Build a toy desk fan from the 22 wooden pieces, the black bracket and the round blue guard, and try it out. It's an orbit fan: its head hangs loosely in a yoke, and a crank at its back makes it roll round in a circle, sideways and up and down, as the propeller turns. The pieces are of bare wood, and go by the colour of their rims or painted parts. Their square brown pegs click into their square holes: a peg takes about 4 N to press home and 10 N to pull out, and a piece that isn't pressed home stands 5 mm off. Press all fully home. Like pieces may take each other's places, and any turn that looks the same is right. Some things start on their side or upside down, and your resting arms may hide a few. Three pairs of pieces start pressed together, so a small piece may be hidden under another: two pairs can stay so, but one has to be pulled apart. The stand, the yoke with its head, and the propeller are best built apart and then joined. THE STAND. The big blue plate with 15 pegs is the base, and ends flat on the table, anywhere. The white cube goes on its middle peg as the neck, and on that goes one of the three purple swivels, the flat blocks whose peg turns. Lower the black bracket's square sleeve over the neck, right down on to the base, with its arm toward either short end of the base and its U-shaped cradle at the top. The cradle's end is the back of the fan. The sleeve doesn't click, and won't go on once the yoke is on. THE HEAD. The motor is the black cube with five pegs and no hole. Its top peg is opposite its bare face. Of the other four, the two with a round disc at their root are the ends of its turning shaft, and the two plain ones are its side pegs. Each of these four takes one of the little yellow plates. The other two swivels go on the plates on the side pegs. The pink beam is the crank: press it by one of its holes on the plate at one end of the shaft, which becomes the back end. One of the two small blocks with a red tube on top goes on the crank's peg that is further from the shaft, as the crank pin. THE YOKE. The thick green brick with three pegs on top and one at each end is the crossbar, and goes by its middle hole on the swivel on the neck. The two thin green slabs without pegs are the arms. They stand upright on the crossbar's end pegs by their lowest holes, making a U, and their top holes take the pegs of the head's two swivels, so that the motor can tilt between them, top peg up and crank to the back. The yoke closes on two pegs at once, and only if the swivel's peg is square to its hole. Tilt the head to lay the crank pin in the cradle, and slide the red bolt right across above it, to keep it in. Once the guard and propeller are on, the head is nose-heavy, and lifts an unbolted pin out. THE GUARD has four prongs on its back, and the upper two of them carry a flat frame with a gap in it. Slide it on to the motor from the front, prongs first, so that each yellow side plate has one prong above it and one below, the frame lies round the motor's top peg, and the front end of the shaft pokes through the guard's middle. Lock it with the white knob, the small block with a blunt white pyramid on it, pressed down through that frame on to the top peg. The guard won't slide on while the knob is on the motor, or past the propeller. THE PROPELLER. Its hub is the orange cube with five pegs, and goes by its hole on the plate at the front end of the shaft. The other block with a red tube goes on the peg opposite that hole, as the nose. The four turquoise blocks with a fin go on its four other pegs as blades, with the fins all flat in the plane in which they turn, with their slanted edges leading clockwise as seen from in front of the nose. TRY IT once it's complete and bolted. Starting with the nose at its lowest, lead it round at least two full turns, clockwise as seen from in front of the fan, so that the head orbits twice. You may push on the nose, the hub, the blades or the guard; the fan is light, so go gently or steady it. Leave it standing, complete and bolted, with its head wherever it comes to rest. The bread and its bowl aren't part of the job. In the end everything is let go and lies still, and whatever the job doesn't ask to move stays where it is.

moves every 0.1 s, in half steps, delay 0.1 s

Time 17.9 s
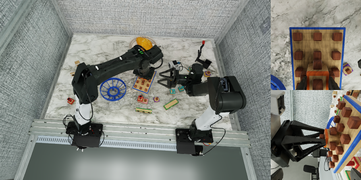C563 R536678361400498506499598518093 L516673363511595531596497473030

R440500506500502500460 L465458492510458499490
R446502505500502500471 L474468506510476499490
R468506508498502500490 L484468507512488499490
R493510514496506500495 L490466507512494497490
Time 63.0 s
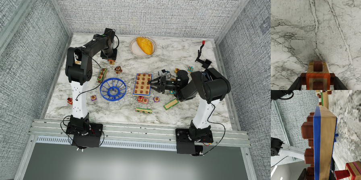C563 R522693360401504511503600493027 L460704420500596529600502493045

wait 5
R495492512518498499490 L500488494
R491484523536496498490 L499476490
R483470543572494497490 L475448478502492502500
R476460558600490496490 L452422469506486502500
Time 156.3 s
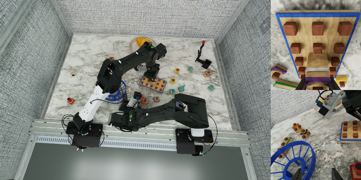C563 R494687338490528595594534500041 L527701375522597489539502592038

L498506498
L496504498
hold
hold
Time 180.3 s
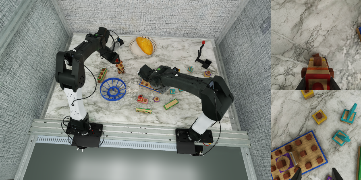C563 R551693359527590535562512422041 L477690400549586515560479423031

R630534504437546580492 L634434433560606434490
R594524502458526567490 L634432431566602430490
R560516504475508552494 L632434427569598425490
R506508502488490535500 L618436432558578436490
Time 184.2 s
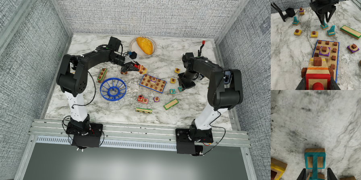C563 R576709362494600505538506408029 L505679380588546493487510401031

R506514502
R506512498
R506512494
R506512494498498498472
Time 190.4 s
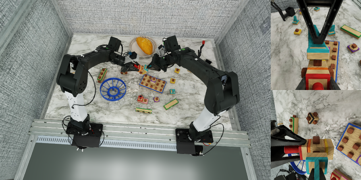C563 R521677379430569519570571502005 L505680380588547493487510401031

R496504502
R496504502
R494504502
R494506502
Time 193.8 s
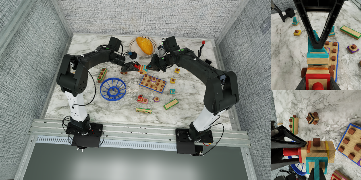C563 R520677379430569519570571502005 L505679380589546492486510401031

R508494499 L496504502
R508496501 L496504502
R504496500 L496504502
R500498498 L498504502
R500500498 L498504500
R502500502 L498504500
R502500502 L498504502
R500502502 L498504502
hold
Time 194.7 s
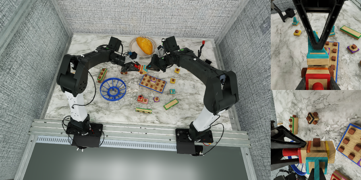C563 R520678379430569519570571503005 L505679380588546493486510401031

R498502502
hold
hold
hold
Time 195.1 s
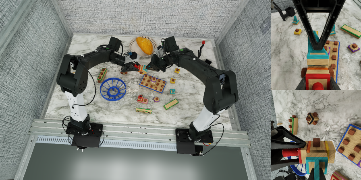C563 R520678379430569519570571503005 L505680380588547493487510401031

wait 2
R504498502
R506498504502500502496
R500502502
R496504500502498502496
R494514498 L508482494503506492490
R490520497498496500496 L515468489505510486490
R492520495 L515466489505510486490
R494524492 L519454487507512482490
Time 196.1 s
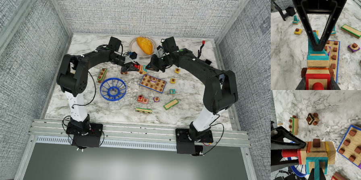C563 R519679379430568519570571503005 L505680380588547493487510401031

R493524490494496498496 L523446485509514477490
R495526488494496498496 L525440482510516475490
R493528488494496498496 L527434480510518473490
R493528488494496498496 L527434480510518473490
R493530486492496499496 L529428478512518471490
R493534486492496497496 L533424476512520469490
R493536484492496497496 L534418474512522467490
R491538485490496497496 L534412472514524465490
R491538485490496497496 L536412472514524465490
R493538484490496497496 L536412472514524465490
R491538485490496497496 L534412474514524465490
R491538485490496497496 L534412472514524465490
R491538483490496497496 L534412472514524465490
R493538484490496497496 L536412472514524465490
R493538484490496497496 L536414472514524465490
R493538482490496497496 L536412472514524465490
R493538482490496497496 L536412472514524465490
R495528488494496498496 L527434480510518473490
R499520492496498498496 L519450487509512479490
R502514496 L513462491507508484490
R504510498498500500496 L510472495505506488490
R504510498 L510472495503506488490
R504506500 L506480498503504492490
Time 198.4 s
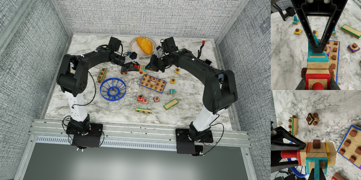C563 R519679380430568519570571503005 L505680380588547493487510401031

R506502502500500500496 L504486498502502494490
R506500502 L502490500
R506498502 L498496500500500498490
R506496504502502502496 L496500502500498500490
R508494503 L496506502498498502490
R508492505 L494510502
R508492503 L496510500
R506492504 L496510500
R506492504 L496508500
R506492504 L496508500
R504494502 L496510500
R504492502 L496508500
R504494502 L496508500
R504492502 L496508500
R504494502 L496508500
R504494502 L496508500
R502494502 L496508500
R502494502 L496508500
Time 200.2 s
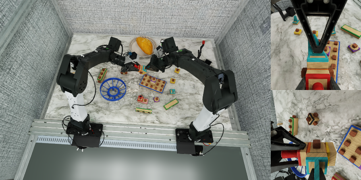C563 R519679380429568519570572503005 L505680380588547493487510401031

R502494502 L496508500
R502494502 L496506500
R502494502 L496506500
R502494502 L496506502
R502494502 L496506502
R502494502 L498506502
R502494502 L498506502
R502494502 L498506502
R502494502 L498506502
R500496502 L496506502
R500496502 L496506502
R500496502 L496506502
L498506502
R496500498 L504498498500500500490
R494504494500498500496 L510488493502504496490
R494504494500498500516 L510490493
R494504496500498500516 L510490493
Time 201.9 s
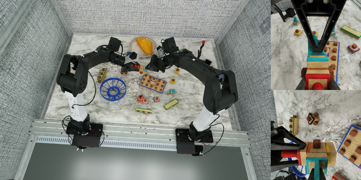C563 R519679379429568519569572504007 L505680380589546493487511401031

R492504497500498500512 L510490495
R490512493 L512484495504504496490
R487518491494496498500 L514480495506504494490
R487520489492494499500 L514478495505506492490
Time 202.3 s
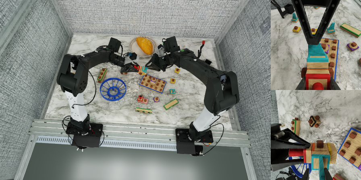C563 R520677380429567522569572505020 L504681380587548493488508401031

R501508488494496498500 L514478495505506492490
R517498489494498498500 L514478495505506492490
R560490468491500485500 L514478497505504492490
R599482450488500471500 L510480497506504494490
R636514425484498443507 L508482497504502496490
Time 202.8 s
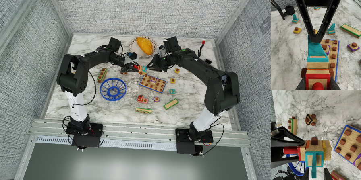C563 R526676378432571520572569502020 L505681380588546493487510401031

R656558408477496415507 L502486498
R656608394466486400505 L500488502
R659638386457478391500 L498488502
R642630395458478410500 L498490502
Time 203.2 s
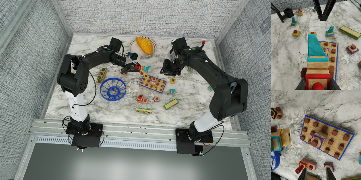C563 R547684367465593513594535499027 L506680379589546492486510402031

R619610414463480430500 L498492502
R577568445475486457500 L498494502
R544536469484490475500
R525518482489494487500
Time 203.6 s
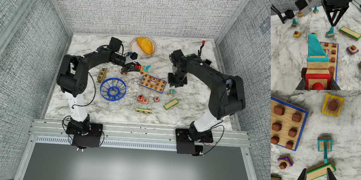C563 R559696358490599500599510503027 L506679379589545492486511402031

R517514483489498491500
R515514483490498493500
R513514483490498493500
R511514483490500493500
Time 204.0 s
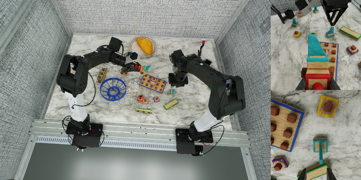C563 R560697359492600500600508505027 L506679379589545492486511402031

R507512486492500495500
R503506490494500498500
R502502494
hold
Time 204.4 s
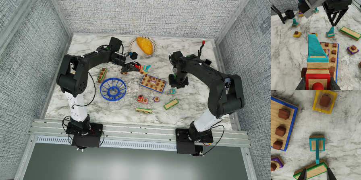C563 R561698357494600497600506505027 L506679379589545492486511402031

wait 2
R498510502
R498522502
R498542506
R499558510502498502500
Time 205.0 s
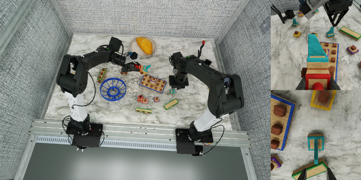C563 R562700356495600494600506504027 L506679379589545492486511402031

R497554516506498502500
R495546520508496503500
R494528524510498503500
R494518524510498503500
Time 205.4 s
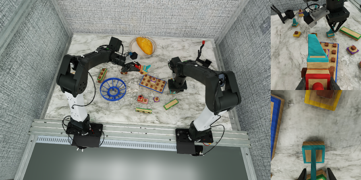C563 R562709355495600493600505505027 L506679379589545492486511402031

R495508520508498503500
R497504514506500504500
R497502510
R497502508
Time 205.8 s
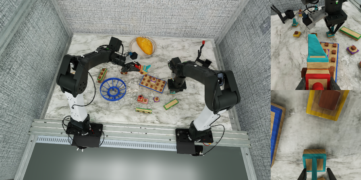C563 R562710357495600495600506506027 L506679379589545492486511402031

R494500506502500502473
R494500506502500502473
R496500506502500502491
R496500504
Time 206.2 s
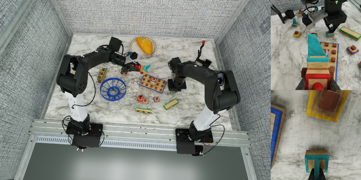C563 R562711357494600495600506506005 L506679379589545492486511402031

R496500504
R496500504
R496500504
R496500504
R496486504 L507502492509502513490
R498472504 L513502485518502525490
R494434506495516510496 L522502471539506550490
R491396509489530519496 L529504458556510569490
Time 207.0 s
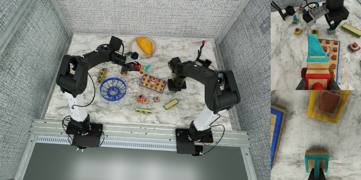C563 R562709358493600496600507505005 L507678379584554496485516402031

R486382507478556531496 L529508454571510580490
R486390495464574540496 L520518461578508585490
R481408479449584545496 L506528472582504587490
R474422474439588548496 L503528482588502587490
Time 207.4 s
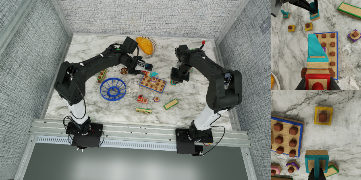C563 R561692365473596495593525474005 L517677367560578513465541416031

R466430472431588548496 L501522488593500582490
R462426474429588549496 L501508492599500578490
R459422479427588549496 L504496496605498571490
R457420483425588549496 L506494496608498567490
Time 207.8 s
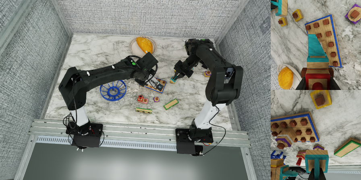C563 R559684365447584486566530431005 L523680358533582547441557442031

R453422485421586549496 L510498495612496561490
R451422489417584549496 L512508493614492561490
R431430490421574547496 L512510493597488548490
R413436491427566545496 L513498491580488535490
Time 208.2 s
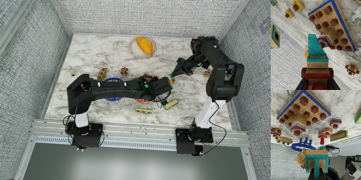C563 R554678365427568487532516407005 L528681352520561577425560472031

R419458489446546532496 L504486500555488519490
R433478484463528520496 L493486508537488512490
R459478489481516513496 L489496511525490508490
R479472491491510509496 L491506509517492509490
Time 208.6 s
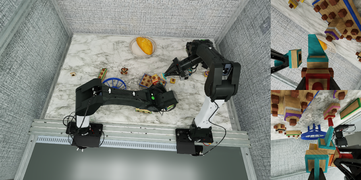C563 R543677365417554488510494401005 L530680351514542590420559485031

R490468493496508506496 L492510505512494507490
R491470489496504506496 L492514503510494507490
R493470486498504506496 L494514500508496507490
R493472484496502504496 L494512500506496506490
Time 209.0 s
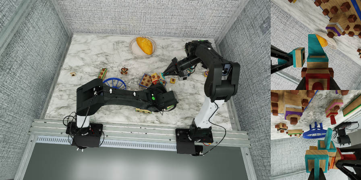C563 R543676365416553490508494400005 L530681352511538592420558485031

R495476486 L494508500
R497484488 L498504498
R497492492 L500502498
R498496496
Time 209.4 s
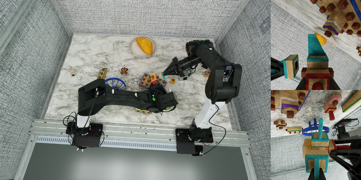C563 R542673364415551490507493401005 L529681352509536593419557485031

hold
hold
hold
hold
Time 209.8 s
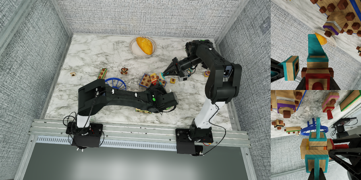C563 R542673363415551490507491401005 L529682352509536593419557485031

hold
hold
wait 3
R496496498500504502496
R492490495498506502496
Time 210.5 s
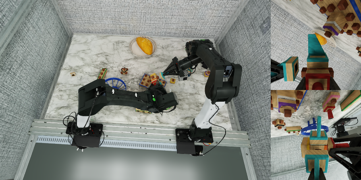C563 R542673364415551490507492401005 L529682352509536593419557485031

R488492495498506502496
R486500493
R490508495
R494512496
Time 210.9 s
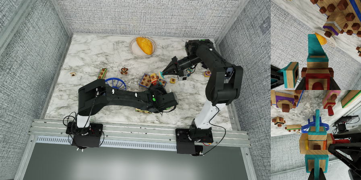C563 R540671363414551491505492400005 L529682352509536593419557485031

R496510498
R498506498
R498506498
R500504498
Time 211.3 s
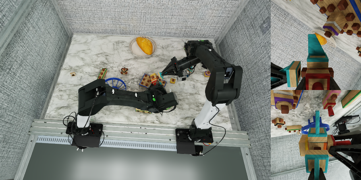C563 R540671363414551492504491401005 L529682352509537593419557485031

R500504498
R500504498
hold
hold
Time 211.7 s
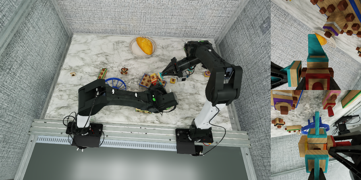C563 R540672363414551492504491401005 L529682352509537593419557485031

hold
hold
R500500498
R500502496
R498502496
